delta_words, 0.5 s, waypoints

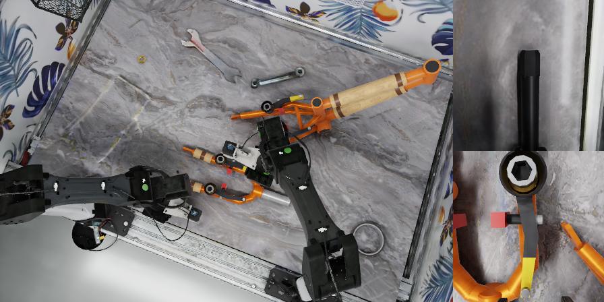R 78 1090 234, -28 95 11, 37 0 93, 38. L -154 1162 130, 17 98 -13, -37 -5 -93, 11. Camera 1181, 0 97 25, 100 0 0

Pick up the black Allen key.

R right 0 open 1 L right 4 down 1 away 7 tipaway 3 tipright 2 close 11
